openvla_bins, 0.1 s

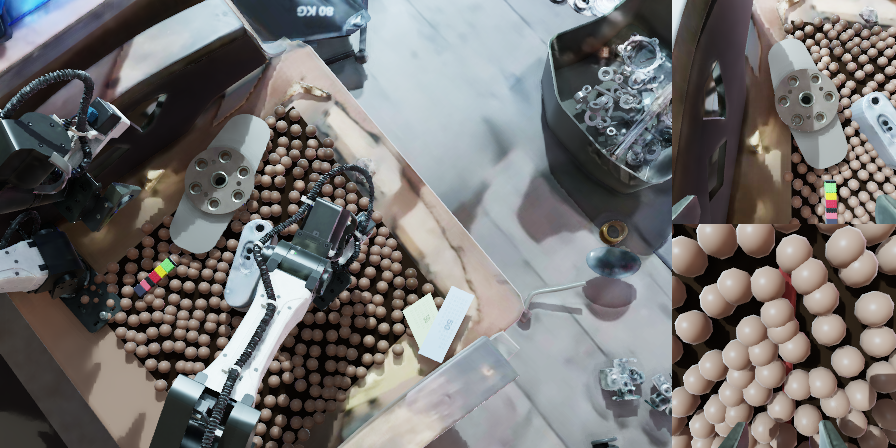R -22 77 1080, 13 8 99, 69 71 -15, 38. L -299 -74 882, 41 -21 89, 69 71 -15, 93. Camera 1123, 0 -21 -98

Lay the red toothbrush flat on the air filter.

128 128 131 128 129 128 100 128 128 128 128 128 128 255
